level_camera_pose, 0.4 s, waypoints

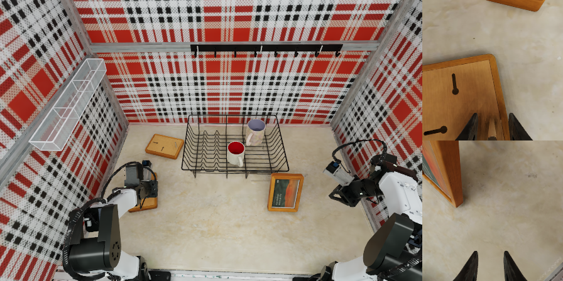R 436 749 360, -30 91 29, 76 5 64, 29. L -281 844 451, 2 82 57, 100 -1 -3, 36. Camera 887, -2 77 64, 100 2 0
R609687340470591529576505564029 L430711363502582557600499497036

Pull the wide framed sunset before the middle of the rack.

R609687340471591529577505564000 L430711363502581558600501497000
